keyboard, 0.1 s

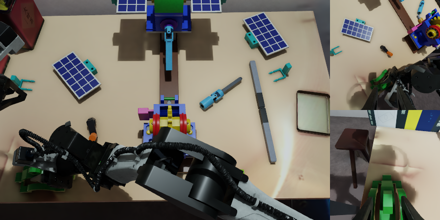R -316 773 192, -88 48 -4, -4 0 100, 40. L -291 548 286, 37 88 29, 82 -16 -55, 28. Camera 856, -1 91 41, 100 1 0

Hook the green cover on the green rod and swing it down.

R> x1
